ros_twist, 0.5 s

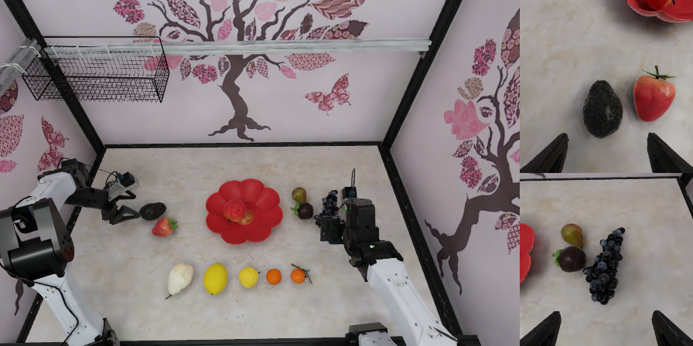R 309 -289 143, 73 -1 -68, -1 -100 0, 87. L 407 327 94, 27 -63 -73, -92 -40 1, 73. Camera -124 -58 889, 64 -1 -77, -2 -100 0

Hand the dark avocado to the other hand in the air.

right_twist: {linear: {x: 0.000, y: 0.000, z: 0.000}, angular: {x: 0.00, y: 0.00, z: 0.00}}
right_gripper: {position: 0.088}
left_twist: {linear: {x: 0.008, y: 0.011, z: -0.005}, angular: {x: -0.01, y: -0.03, z: -0.04}}
left_gripper: {position: 0.072}
